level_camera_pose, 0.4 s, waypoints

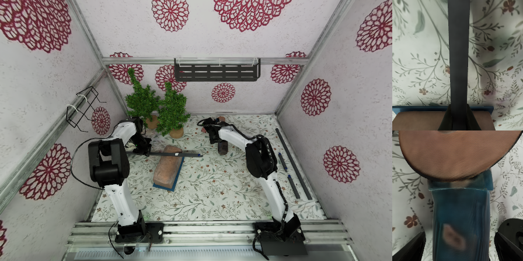R 166 752 552, 36 80 47, 92 -37 -8, 87. L -280 733 425, 12 99 -3, 23 1 97, 14. Camera 795, 0 77 63, 100 0 0
R542688388536580547592463492087 L430683356512599497523501597014

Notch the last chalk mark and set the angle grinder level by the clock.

R543690391536579549592462493088 L430683356512599497523501597000
